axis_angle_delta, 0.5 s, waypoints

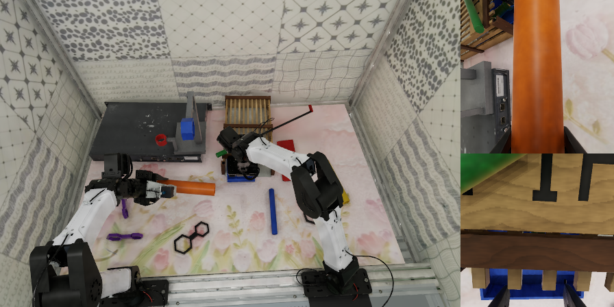R 380 -47 50, 25 -2 -97, -3 -100 1, 49. L 300 218 122, 41 -57 -71, -81 13 -57, 42. Camera -138 5 928, 57 -1 -82, -5 -100 -2

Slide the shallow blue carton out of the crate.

right position: -0.1 0.0 -1.4; rotation: 0.68 0.29 0.68 0.8; gripper: 5.0
left position: 0.1 0.1 -0.1; rotation: 0.42 0.69 0.59 0.5; gripper: 0.0
